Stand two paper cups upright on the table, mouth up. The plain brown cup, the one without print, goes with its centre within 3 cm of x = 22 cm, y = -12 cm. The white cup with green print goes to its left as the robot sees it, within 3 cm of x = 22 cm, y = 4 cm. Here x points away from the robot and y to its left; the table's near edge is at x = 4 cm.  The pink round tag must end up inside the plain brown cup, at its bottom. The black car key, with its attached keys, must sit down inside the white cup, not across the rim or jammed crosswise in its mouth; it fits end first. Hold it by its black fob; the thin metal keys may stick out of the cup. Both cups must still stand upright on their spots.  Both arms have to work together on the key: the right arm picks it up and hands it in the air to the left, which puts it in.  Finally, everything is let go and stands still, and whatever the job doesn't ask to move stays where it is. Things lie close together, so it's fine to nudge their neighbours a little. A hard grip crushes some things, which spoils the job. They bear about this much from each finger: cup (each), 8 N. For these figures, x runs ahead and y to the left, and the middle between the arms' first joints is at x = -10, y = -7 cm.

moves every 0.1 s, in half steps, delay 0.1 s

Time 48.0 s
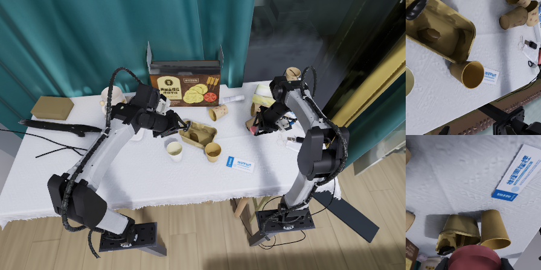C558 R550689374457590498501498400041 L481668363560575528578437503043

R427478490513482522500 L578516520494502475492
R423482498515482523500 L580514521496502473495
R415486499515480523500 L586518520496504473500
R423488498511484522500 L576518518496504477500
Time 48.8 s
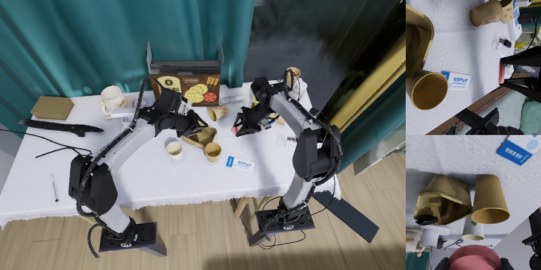C558 R530688372445583494517505402041 L502674368573564524565424505034

R462498510506494511500 L536512506498502490500
R466494509506496511500 L532512505497502491500
R466492509509496509500 L530512503497502493500
R468492509509496509500 L528514502497504493500
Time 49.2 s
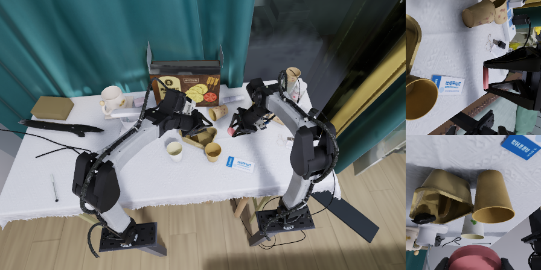C558 R527689373443582493518505402041 L505674369575562524562422505034

R468492509507496509500 L528514502497504493500
R472494510507496509500 L524510502497502493500
R476492508505496509500 L520506501
R481488507507496509500 L516504499
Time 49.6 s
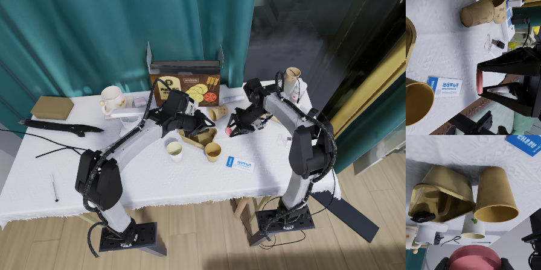C558 R525690373443582493519505402041 L507676370576560523561421506034

R483486507507498509500 L512506498
R483486505507498507500 L510508498
R483486505507498507500 L510508498
R485488504507498507500 L509508497
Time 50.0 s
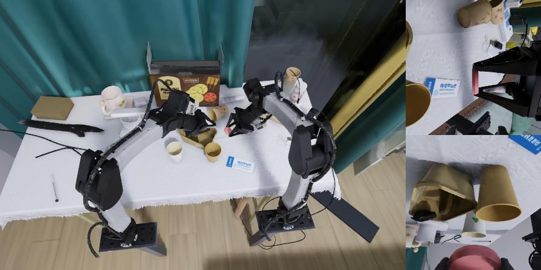C558 R524689374441581494520506402041 L508675370577560523560420505034

R491490503505498505500 L507508497
R496490501 L503504496
R500494498
R500494498
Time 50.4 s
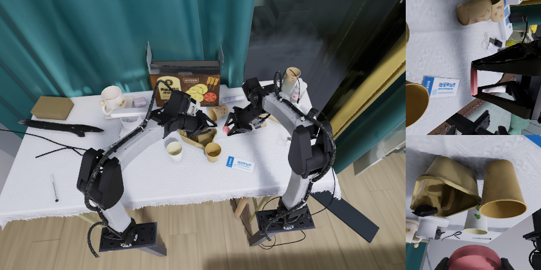C558 R523689374440580494520508402041 L509676370577559522560420506034

R500494498
R500494498
R500494498
R502496498
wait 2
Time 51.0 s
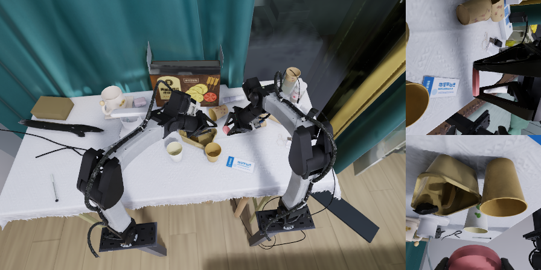C558 R523688374439579495520509403041 L509676370577559522560420506034

hold
hold
L519512509502500500500
L536522516504498499500
L540526518
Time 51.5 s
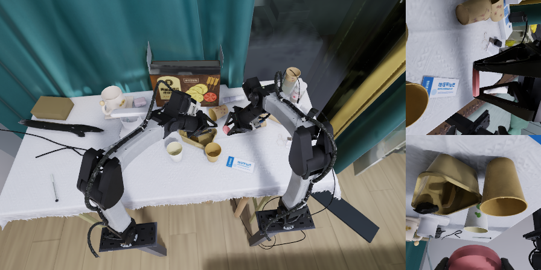C558 R523688374439579495520509403041 L511677370578559521559420505034

L537526520
L527520522504494501500
L523518522504494501500
L521516520504496503500
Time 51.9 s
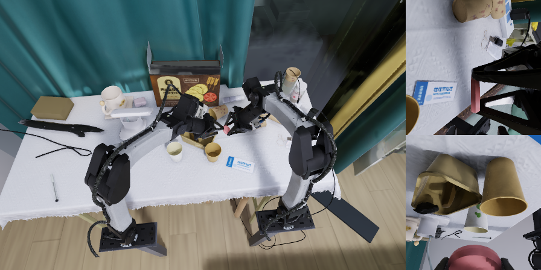C558 R523688374439579495520509403041 L516682370578559520559420505034

L517510519504496503500
L515506519504496501500
L515498521506496499500
L517496523506496499500
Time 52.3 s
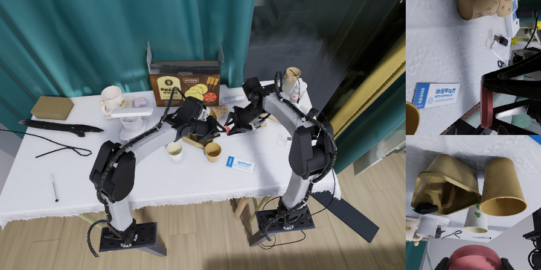C558 R523688374440579495520509402041 L519686370578560519560420506034

L517498521506496499500
L515494521506496501500
L509490520506496499500
L507484519506496499500
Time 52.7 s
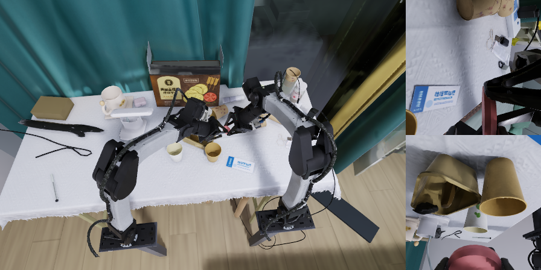C558 R523688374440579495520509402041 L520688371577560519560421506034

L505486519506496499500
L503486517506496499495
L503486517506496499495
L504488515506496501492
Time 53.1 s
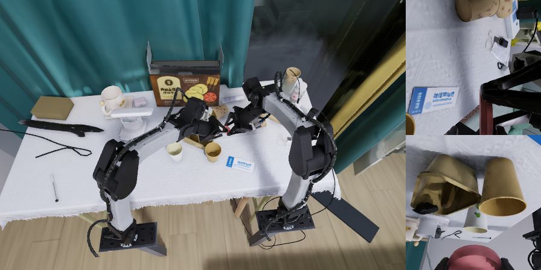C558 R523688374440579495520509402041 L521687371578560520560420506031

L502492510504498501492
L501498506502498500492
L500504500500500500492
L498506500500500502492
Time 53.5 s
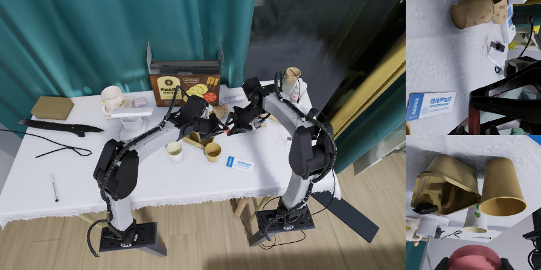C558 R523688374440579495520509403041 L521685373577559523560420505018

L498504498498500502492
L498504498498500502494
L498504498498500500495
L500500498500502500495
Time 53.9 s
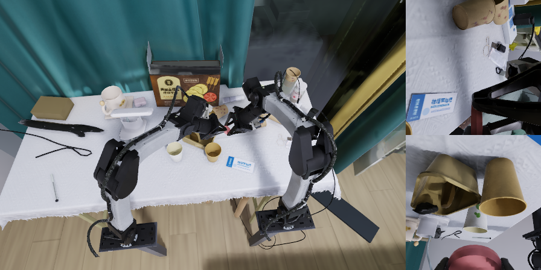C558 R523688374440580495520509403041 L521686373577560523560420505008

L501500496500502500495
L501500496500502500495
L500500498500502500495
L500500498500502500506
hold
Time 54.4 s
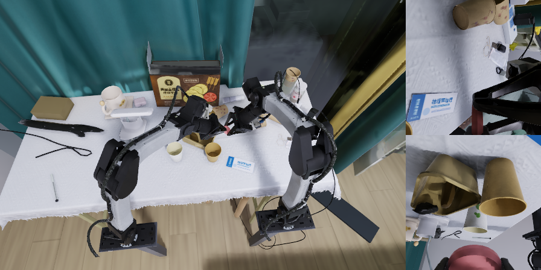C558 R523688374440580495520509403041 L521686373577560523560420505008

hold
hold
hold
R500500500500500500516
R500500500500500500516 L500500500
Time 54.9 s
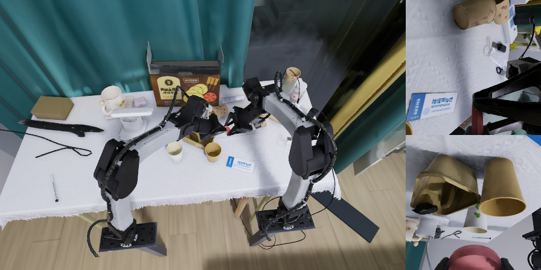C558 R523688374440580495520509403043 L521686373577560523560420505008

R520476503500500498511 L484488498500498500500
R542454505 L469478493
R550442506 L461472490500496502500
R567454511502504488500 L456466485497492506500
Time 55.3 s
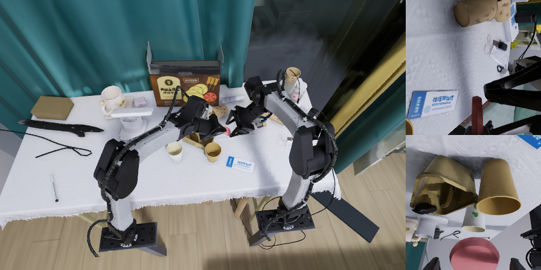C558 R527684375440580495520509402056 L520686372577561521561421506008

R578478504497504479500 L452464484494488509500
R588492504496506473500 L452470484492484513500
R596504509497508467495 L452478484489480519500
R597516511496510463495 L451478488489476520500
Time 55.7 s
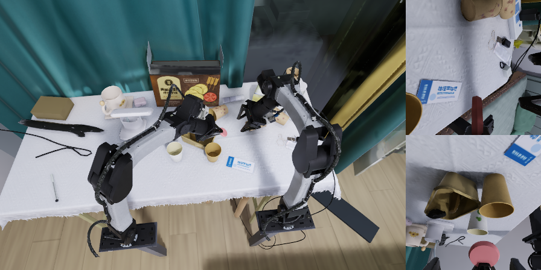C558 R539681377448585498516507402055 L516684369573566520565425511008

R584520509495508465492 L457474489491476517500
R585526513494510463492 L458476485491474519500
R591528516494512459492 L458482481491472521500
R577524514495510465500 L466482485493474517500
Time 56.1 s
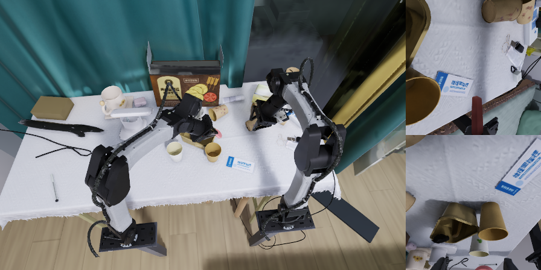C558 R551684378463593498512503401044 L511684367564573522571432521008

R581524515496512461500 L469488481491474519500
R587526516497512457500 L469490481491472521500
R572522515495512465500 L472488485493476517500
R580526517496514461500 L472496483493474517500
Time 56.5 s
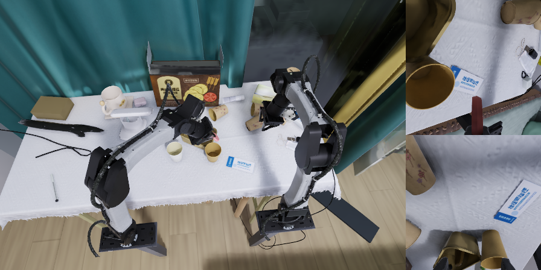C558 R562688379479598499508500400042 L509684364556580522574440530008

R586528520497518457500 L468504483491470521500
R572520517498516463500 L472500485493474517500
R580526519498518461500 L474504488491474519500
R588530520497518457500 L471514489491472521500
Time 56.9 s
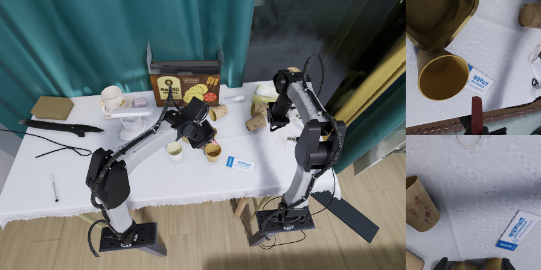C558 R571691380494600498503498400042 L507687361548585522576448539008

R574526518498516463500 L475512494491474519500
R580532517496518461500 L475532494491476521500
R586534518497518457500 L474548496488474522500
R577532514498516463500 L476544496491478519500
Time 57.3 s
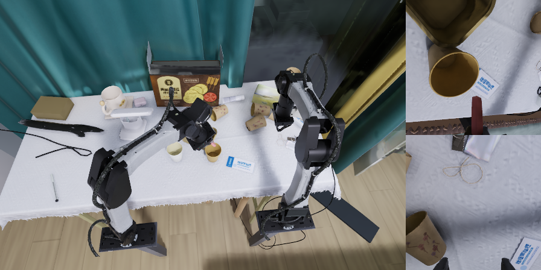C558 R581695383511599497496498400042 L506689360540589522576454546008

R583538511496518459500 L478530497494482515500
R589538512497518457500 L480516499496486510500
R583534513498516461500 L480512499498488510500
R589538512498516459500 L480512499499490508500
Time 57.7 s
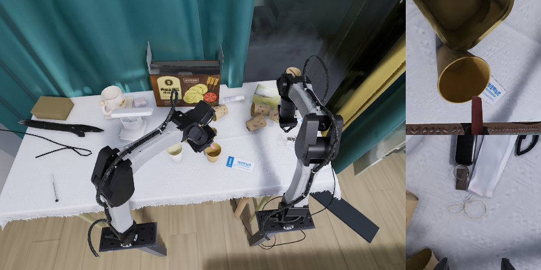C558 R591700384526596494489497401042 L506691360537590522575457550008

R589538512498516461500 L480512499499492508500
R587536512498516461500 L484510498499494508500
R571530509499514467500 L486508496497496506500
R560526505498510471500 L490506496
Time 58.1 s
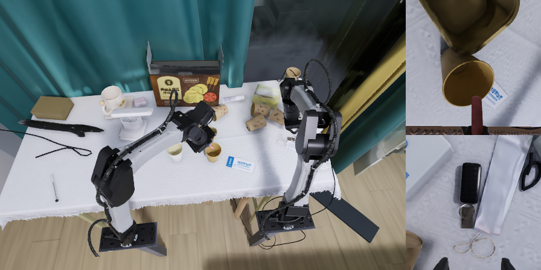C558 R601705385537592492484498401042 L504692360534591523575459552008

R552524504499508478500 L494504497
R548524504499508480500 L498502498
R544524503497508481500
R538522502497506483500
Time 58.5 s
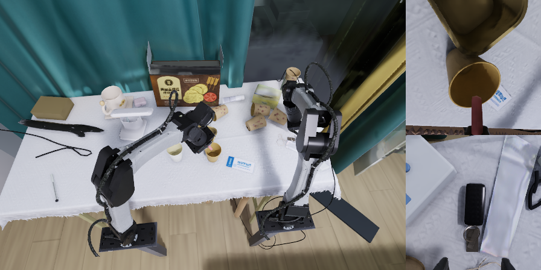C558 R607708386544589491481500402042 L503693360532592522575461553008

R534518501498506486500
R535516499498506486500
R535516499496506485500
R533518499496504485500
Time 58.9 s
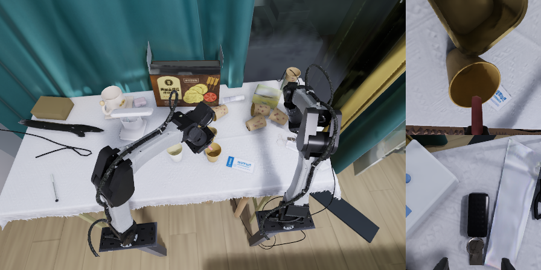C558 R609710387547588491480501402042 L503693360532592522575461553008

R527516498496504487500
R523512496496504489500
R519508497495504491500
R517508495495502491500
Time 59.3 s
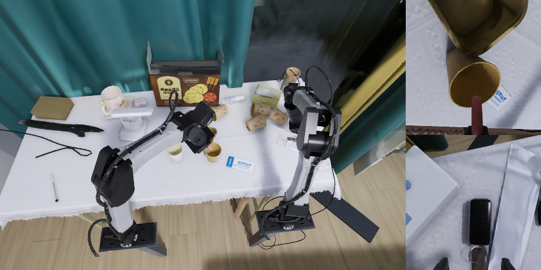C558 R611711387548587491479501402042 L503693360532592522575461553008

R517508497495502491500
R517506497495502491500
R515506496495502493500
R510502498
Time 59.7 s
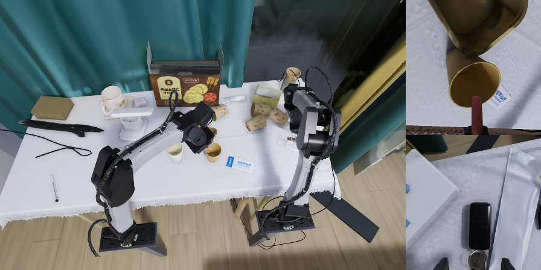C558 R612712386550586489479500402042 L503693360532592522575461553008

R506498499
R502496500
R500496502
hold
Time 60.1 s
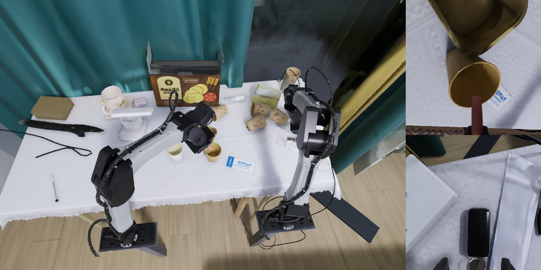C558 R613712386552585488479499402042 L503693360532592522575461553008

R498496502
R498496502
R498496502
hold
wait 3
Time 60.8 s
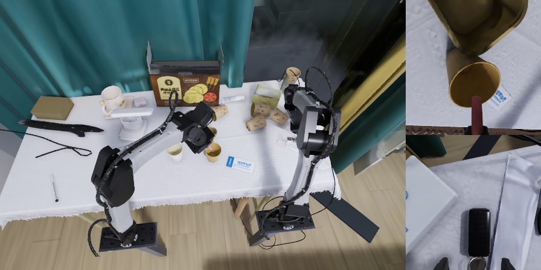C558 R613712386552585488478500402042 L503693360532592522575461553008

hold
R507514505506500501500 L510512512505498497500
R515528510508498499500 L521526522507498495500
R526546504506498499500 L527552524507498497500
R530556492 L525572520502500500500
R524548492500498500500 L518568513
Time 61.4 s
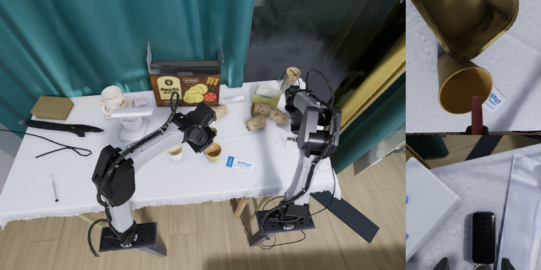C558 R615715386552585490477503403042 L506695362535590525574457552008

R521544495 L517562509
R517540497498496502500 L517550509500500502500
R517540493 L517550509
R513534492496496501500 L514546504
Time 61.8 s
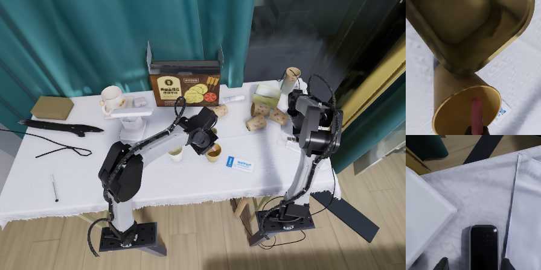C558 R619720386552585490476503403042 L508703364534591524574458552008

R509532491 L510542502
R507530493 L510538502
R507530491496496501500 L508538501
R509530491496496501500 L506540501
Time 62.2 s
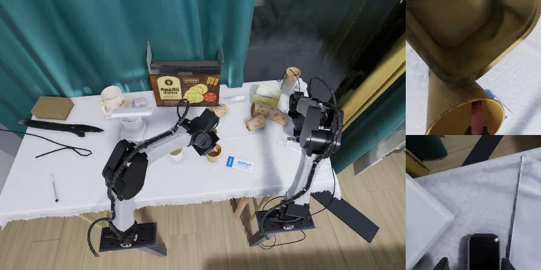C558 R620722385552585490476503403042 L509706365535591524574458552008

R508528489494496501500 L504542499497498506500
R508530487494498501500 L504540499495500505500
R506528485494498501500 L505538497495500505500
R504524486494498501500 L503530496
